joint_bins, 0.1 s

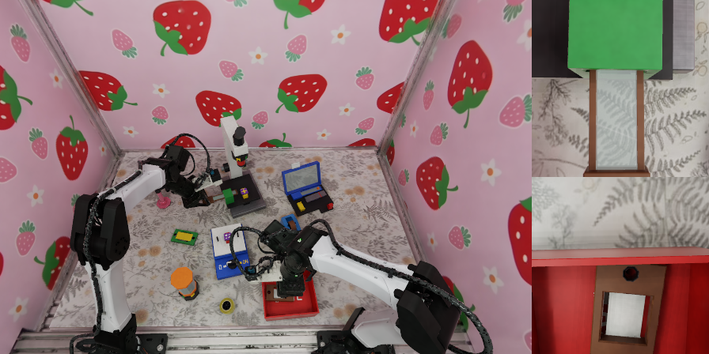R joints 49 76 51 -58 -8 -45, 137 -113 87, -2 20 -98, 100 6 -1, 60. L joints -13 119 94 -50 23 52, 426 137 85, 16 -45 -88, -93 -36 2, 26. Camera -141 -67 884, 64 -1 -77, -2 -100 -1

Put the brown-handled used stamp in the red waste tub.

128 128 128 128 128 128 162 129 127 126 128 128 129 40
